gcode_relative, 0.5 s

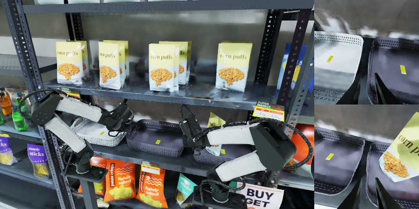R 235 -178 126, 86 7 -51, 16 -98 13, 30. L 270 198 127, 84 10 -54, 13 -99 2, 30. Camera -597 -207 675, 89 23 -40, 25 -97 0

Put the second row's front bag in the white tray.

T1 G91 G1 X0.0 Y0.0 Z0.0 A0.0 B0.0 C0.0 S30.1
T2 G91 G1 X-1.0 Y1.5 Z-1.3 A0.4 B0.5 C0.0 S30.0
